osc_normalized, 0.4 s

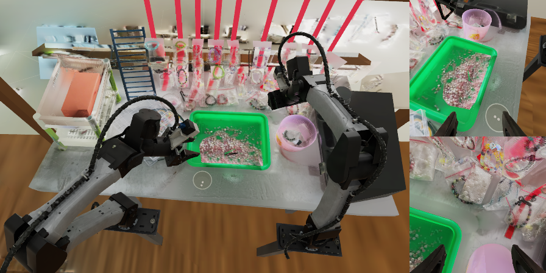R 467 -194 139, 44 10 -89, 35 -93 7, 75. L 200 105 209, 33 -78 -53, -92 -40 2, 51. Camera -125 49 871, 48 3 -87, 10 -99 2

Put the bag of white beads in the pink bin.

[0.159, 0.122, -0.166, 0.058, -0.129, -0.261, -0.63, 0.000, 0.000, 0.000, 0.000, 0.000, 0.000, -0.12]
